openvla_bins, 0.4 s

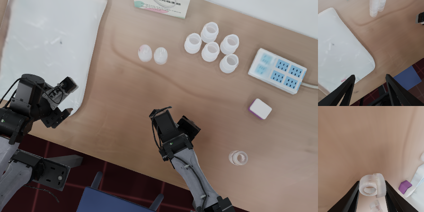R 88 74 1382, 27 -20 94, 56 -77 -33, 52. L -280 -14 1252, 36 -20 91, 62 78 -7, 69. Camera 1412, 0 -9 -100

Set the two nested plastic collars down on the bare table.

128 128 127 128 128 127 91 128 128 128 128 128 128 194
